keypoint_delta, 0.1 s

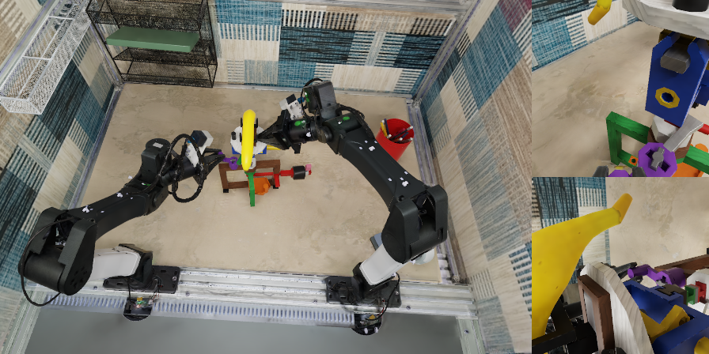R 5 678 501, -85 49 17, 49 87 -7, 1. L -116 765 503, 79 26 56, 58 0 -82, 13. Camera 946, 2 87 49, 100 -2 0

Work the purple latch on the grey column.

R500500500498496500502504500 L502501490487498521501498498
